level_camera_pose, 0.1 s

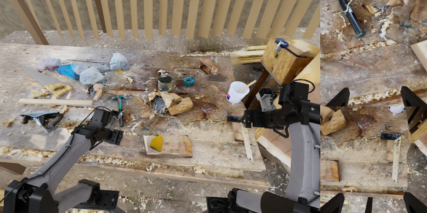R 396 530 357, 1 87 49, 100 1 -5, 90. L -215 717 385, 13 88 45, 96 0 -28, 78. Camera 852, 2 78 62, 100 -2 0
R599632339501587549600501495090 L446679346513588545596500472078

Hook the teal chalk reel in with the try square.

R603641339503583556600501494087 L446679346513588545596500472079
